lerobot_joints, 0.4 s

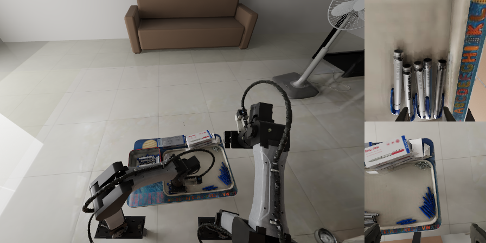R joints -13 77 98 -83 -6 -12, 275 -274 312, 48 0 -88, 1 -100 0, 93. L joints -57 103 67 -55 0 29, 170 -28 46, 0 1 -100, -100 -7 0, 36. Camera -53 -47 824, 64 0 -76, 1 -100 1
{"right_j1.pos": -12.5, "right_j2.pos": 76.7, "right_j3.pos": 97.7, "right_j4.pos": -83.3, "right_j5.pos": -5.8, "right_j6.pos": -11.7, "right_grip.pos": 100, "left_j1.pos": -57.1, "left_j2.pos": 102.7, "left_j3.pos": 66.8, "left_j4.pos": -54.9, "left_j5.pos": -0.4, "left_j6.pos": 28.8, "left_grip.pos": 39}

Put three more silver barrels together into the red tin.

{"right_j1.pos": -12.5, "right_j2.pos": 76.7, "right_j3.pos": 97.7, "right_j4.pos": -83.3, "right_j5.pos": -5.8, "right_j6.pos": -11.7, "right_grip.pos": 100, "left_j1.pos": -57.6, "left_j2.pos": 102.8, "left_j3.pos": 66.9, "left_j4.pos": -54.7, "left_j5.pos": -0.6, "left_j6.pos": 27.7, "left_grip.pos": 38}
